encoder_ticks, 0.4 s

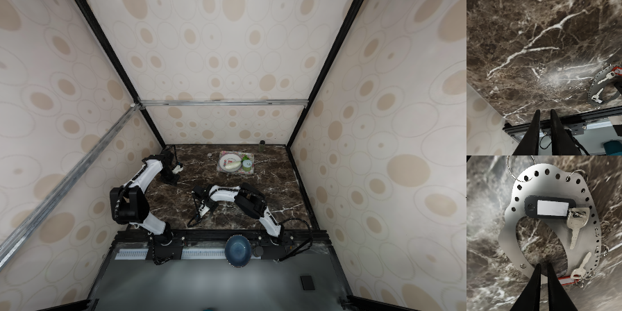R joints 65 123 87 -46 -2 -75, 173 88 14, 2 14 -99, 64 76 12, 11. L joints 0 92 74 -73 0 19, 278 307 135, -2 0 -100, -32 -95 0, 14. Camera -127 -60 903, 64 -1 -77, 0 -100 0
2788,3453,3038,1524,2024,1198,11,2047,3099,2890,1215,2047,2263,14

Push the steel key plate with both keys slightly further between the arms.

2779,3461,3023,1439,2050,1199,12,2047,3099,2890,1215,2047,2263,15
